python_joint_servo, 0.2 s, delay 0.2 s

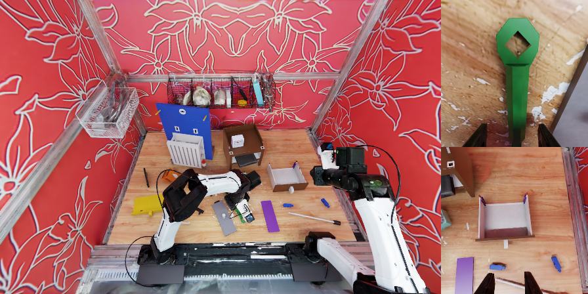R joints -2 50 66 -65 -2 -3, 228 -310 269, 65 0 -76, 1 -100 1, 29. L joints -58 116 80 -53 -3 93, 208 -5 27, 6 2 -100, -50 87 -1, 46. Camera -153 63 862, 66 0 -75, -1 -100 -1
right.servo_j([-0.031, 0.874, 1.155, -1.139, -0.035, -0.048])
right.gripper.move(0.029)
left.servo_j([-1.008, 2.021, 1.393, -0.923, -0.059, 1.622])
left.gripper.move(0.046)

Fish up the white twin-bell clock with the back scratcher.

right.gripper.move(0.030)
left.servo_j([-0.999, 2.036, 1.371, -0.900, -0.052, 1.623])
left.gripper.move(0.047)
